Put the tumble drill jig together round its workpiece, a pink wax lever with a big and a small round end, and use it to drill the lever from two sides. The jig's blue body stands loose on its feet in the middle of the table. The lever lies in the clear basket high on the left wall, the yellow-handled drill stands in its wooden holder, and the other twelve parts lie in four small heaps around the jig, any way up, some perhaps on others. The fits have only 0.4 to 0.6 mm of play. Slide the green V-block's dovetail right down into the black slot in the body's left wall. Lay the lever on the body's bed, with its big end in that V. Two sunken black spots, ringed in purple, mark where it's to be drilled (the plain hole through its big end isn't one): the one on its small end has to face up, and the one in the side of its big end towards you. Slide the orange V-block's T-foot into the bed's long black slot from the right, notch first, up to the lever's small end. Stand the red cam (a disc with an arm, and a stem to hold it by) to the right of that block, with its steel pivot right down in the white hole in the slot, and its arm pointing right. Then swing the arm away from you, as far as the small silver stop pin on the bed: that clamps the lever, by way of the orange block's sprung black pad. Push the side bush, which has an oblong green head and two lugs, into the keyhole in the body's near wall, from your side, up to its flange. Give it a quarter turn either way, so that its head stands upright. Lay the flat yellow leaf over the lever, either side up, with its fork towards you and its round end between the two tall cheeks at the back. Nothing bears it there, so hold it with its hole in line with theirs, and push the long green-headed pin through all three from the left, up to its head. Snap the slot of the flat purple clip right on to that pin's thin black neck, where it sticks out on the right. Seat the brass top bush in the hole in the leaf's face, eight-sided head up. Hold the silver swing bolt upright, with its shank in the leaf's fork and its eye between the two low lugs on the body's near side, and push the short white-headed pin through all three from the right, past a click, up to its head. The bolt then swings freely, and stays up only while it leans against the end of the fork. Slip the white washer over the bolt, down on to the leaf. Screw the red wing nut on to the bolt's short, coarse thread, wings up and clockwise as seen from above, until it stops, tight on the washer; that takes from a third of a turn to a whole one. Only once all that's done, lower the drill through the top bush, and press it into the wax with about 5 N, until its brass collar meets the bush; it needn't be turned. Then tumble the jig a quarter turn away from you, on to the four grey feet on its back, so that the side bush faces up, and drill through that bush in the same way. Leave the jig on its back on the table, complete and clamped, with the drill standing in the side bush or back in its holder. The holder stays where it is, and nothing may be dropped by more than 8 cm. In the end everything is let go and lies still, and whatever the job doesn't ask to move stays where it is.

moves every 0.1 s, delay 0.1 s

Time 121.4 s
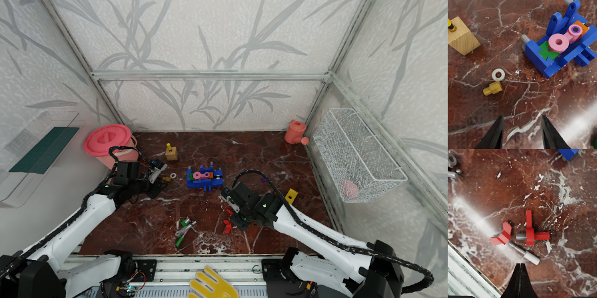C551 R513678305473592527569499572000 L437672342537575556583500445037

R518514486494499492500
R513508490496499494500
R508503495498500497500
R504502497
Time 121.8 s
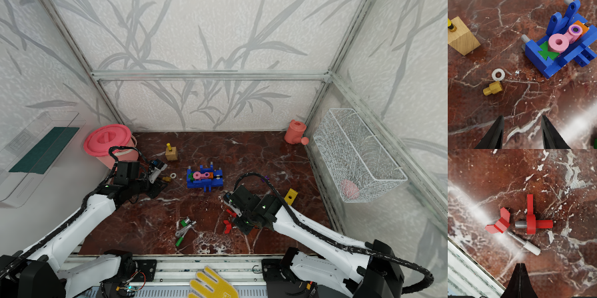C551 R517682301479595522568498573000 L437672342537575556583500445037

hold
hold
hold
hold
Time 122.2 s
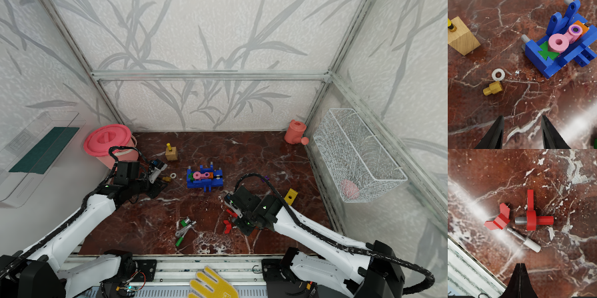C551 R518682301480596521568498574000 L437672342537575556583500445037

hold
R503498519501503505500 L514500502499509504489
R506497536503506511500 L528500505498518508489
R515493557507509516500 L547500506497529513494
R519491566511507519500 L556499506497536516500
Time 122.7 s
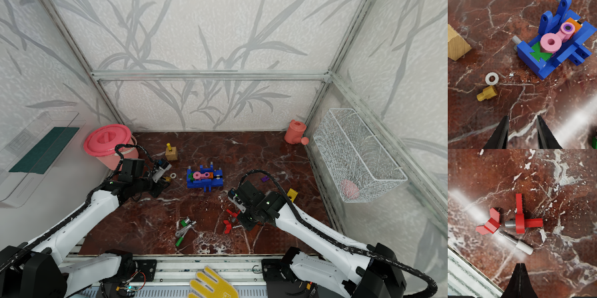C551 R521682307477595523573501568000 L443673342540577550577502437027

R525486567516504519500 L560503499497540518500
R528484566520501517500 L560508493496541520500
R528484555521498513500 L559514484496542520500
R527483548521497510500 L558518480496543520500
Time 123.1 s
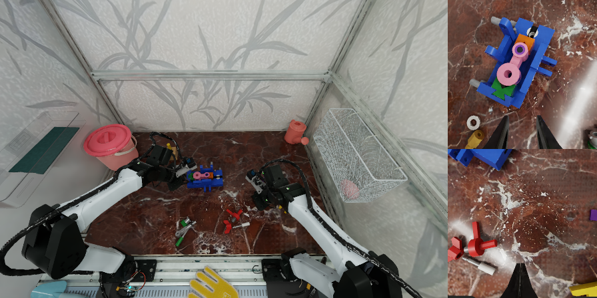C551 R534679326468586540583505556000 L464673343544584531544510411027

R522484538518496507500 L555521473497543520500
R519485531516496505500 L554523469497543519500
R515488524514496504500 L551526462497544519500
R513489520512497503500 L549527459497544518500
